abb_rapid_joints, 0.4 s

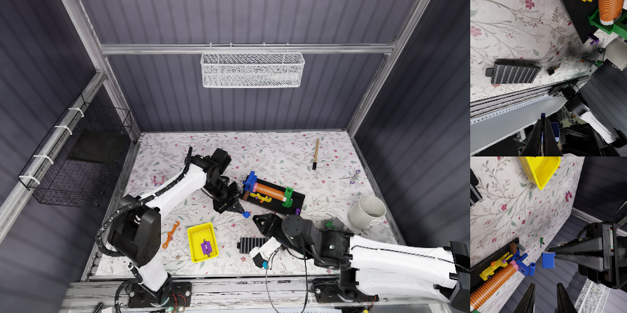R joints 68 57 33 -5 20 -102, 175 -19 179, 61 63 -47, 5 57 82, 25. L joints -31 97 78 -63 43 -52, 224 34 155, -27 -62 -73, 38 -77 51, 4. Camera -123 62 872, 63 -1 -78, -2 -100 0
T_ROB_R: MoveAbsJ [67.5,57.2,32.9,-4.9,19.6,-101.7], vmax, fine, tool0;
T_ROB_R: g_MoveTo 25.2;
T_ROB_L: MoveAbsJ [-31.4,97.1,77.8,-62.9,43.0,-51.5], vmax, fine, tool0;
T_ROB_L: g_MoveTo 3.9;

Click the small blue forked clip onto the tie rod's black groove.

T_ROB_R: MoveAbsJ [65.2,63.6,32.0,6.0,16.5,-104.9], vmax, fine, tool0;
T_ROB_R: g_MoveTo 24.3;
T_ROB_L: MoveAbsJ [-31.4,97.4,77.8,-62.9,43.0,-51.5], vmax, fine, tool0;
T_ROB_L: g_MoveTo 0.0;
